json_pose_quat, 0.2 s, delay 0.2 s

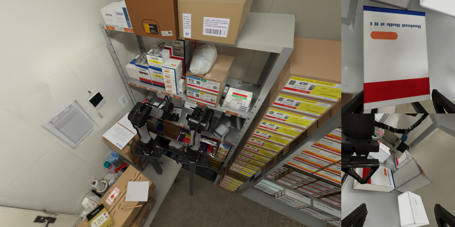R 329 -97 135, 55 82 -17, 65 -28 71, 92. L 327 41 46, 48 -20 -86, -8 -98 19, 92. Camera -394 -204 1078, 58 21 -78, 21 -97 -11
{"right": {"position": [0.329, -0.097, 0.135], "rotation": [0.057, -0.480, -0.597, -0.640], "gripper": 0.092}, "left": {"position": [0.327, 0.041, 0.046], "rotation": [0.101, 0.963, -0.016, 0.249], "gripper": 0.092}}

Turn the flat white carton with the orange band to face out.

{"right": {"gripper": 0.093}, "left": {"position": [0.333, 0.045, 0.035], "rotation": [0.058, 0.965, -0.020, 0.254], "gripper": 0.093}}
